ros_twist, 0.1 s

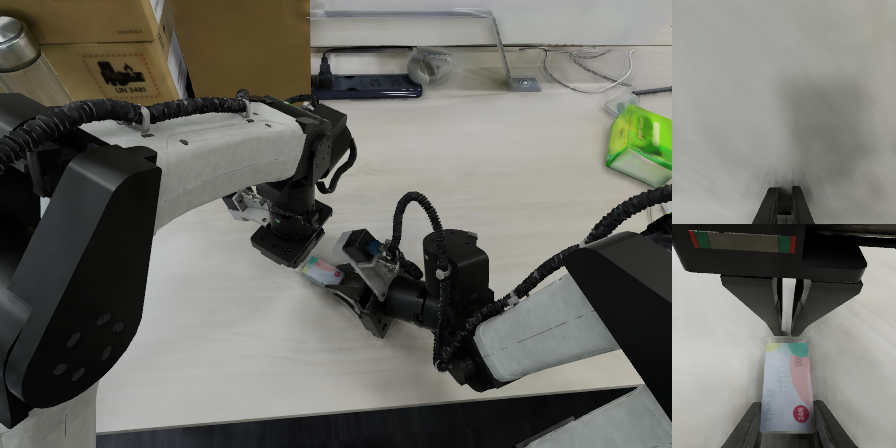R 269 -51 17, 49 74 -46, 83 -56 -1, 31. L 311 11 14, -6 0 -100, 80 -60 -5, 9. Camera 44 1 543, 52 -9 -85, -9 -99 5

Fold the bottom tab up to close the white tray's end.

right_twist: {linear: {x: 0.000, y: 0.000, z: 0.000}, angular: {x: 0.00, y: 0.00, z: 0.00}}
right_gripper: {position: 0.028}
left_twist: {linear: {x: -0.004, y: -0.008, z: 0.007}, angular: {x: 0.01, y: -0.02, z: -0.01}}
left_gripper: {position: 0.009}
